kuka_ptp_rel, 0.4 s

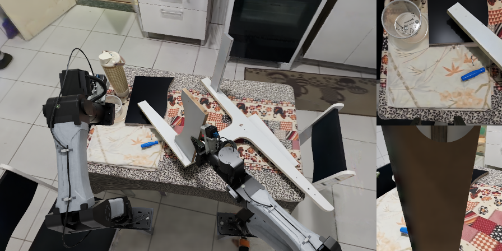R joints 40 45 25 8 0 10, 245 -22 216, 74 63 -21, 61 -77 -18, 13. L joints 12 76 98 -83 5 12, 274 272 298, 49 1 -87, -2 -100 -2, 26. Camera -103 -14 925, 49 2 -87, 6 -100 1

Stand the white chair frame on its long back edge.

R: PTP_REL {A1 -8.88, A2 0.68, A3 8.42, A4 -6.92, A5 -9.45, A6 5.39}
R: GRIP(0.0)
L: GRIP(25.9)
